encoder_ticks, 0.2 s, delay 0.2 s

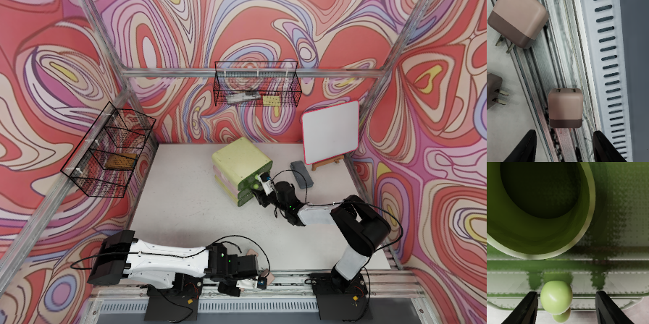R joints 37 100 41 36 -2 -1, 366 -18 101, 71 59 -39, 64 -77 0, 50. L joints -87 72 43 -50 3 16, -1 75 64, -4 -19 -98, -97 23 0, 51. Camera -129 53 883, 64 0 -77, -1 -100 0
2465,3191,2509,2462,2022,2032,50,1059,2866,2541,1478,2083,2227,51

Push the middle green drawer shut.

2463,3132,2404,2528,2014,2029,50,1055,2882,2534,1490,2076,2211,50
